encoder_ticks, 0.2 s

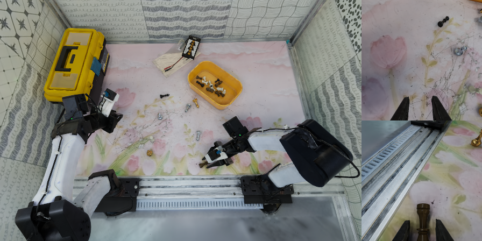R joints 32 91 21 -8 -58 -76, 92 -75 20, -37 77 -52, 90 43 -1, 30. L joints 10 60 39 -38 23 34, 267 285 130, 54 -32 -77, -50 -86 1, 27. Camera -36 24 838, 36 1 -93, -1 -100 -2
2416,3085,2291,1958,1392,1184,30,2166,2730,2496,1620,2311,2437,27

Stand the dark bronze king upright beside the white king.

2419,3105,2287,1981,1395,1187,30,2166,2730,2496,1620,2311,2437,27
